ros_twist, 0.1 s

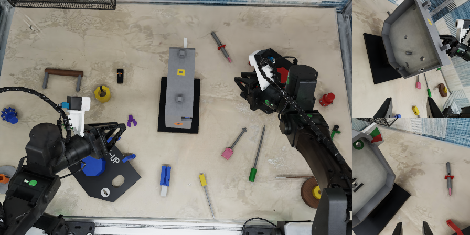R 413 -184 164, 63 62 -48, 62 -77 -18, 23. L 256 135 201, 57 -74 -34, -32 -59 75, 34. Camera 33 -11 1002, 30 0 -95, 3 -100 1

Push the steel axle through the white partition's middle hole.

right_twist: {linear: {x: 0.065, y: -0.003, z: -0.036}, angular: {x: -0.12, y: 0.03, z: -0.11}}
right_gripper: {position: 0.022}
left_twist: {linear: {x: 0.001, y: -0.001, z: 0.003}, angular: {x: 0.00, y: 0.00, z: 0.00}}
left_gripper: {position: 0.034}
